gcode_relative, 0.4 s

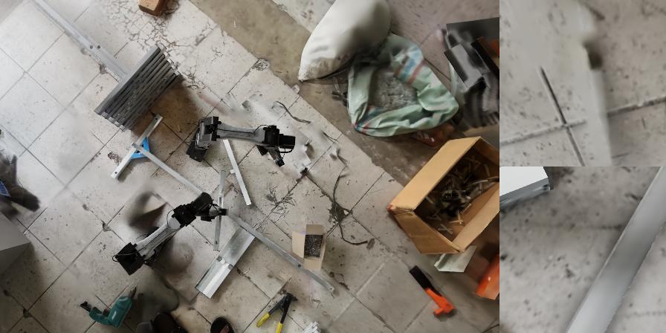R 237 29 107, 57 16 -81, 35 -94 6, 17. L 322 413 149, 0 0 -100, -58 -81 0, 62. Camera 326 233 1392, -3 4 -100, 91 42 -1

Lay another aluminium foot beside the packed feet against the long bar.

T1 G91 G1 X1.7 Y-106.7 Z0.6 A0.1 B-0.3 C-12.4 S0.0
T2 G91 G1 X-35.6 Y-31.3 Z-13.0 A0.0 B0.5 C-2.0 S62.4
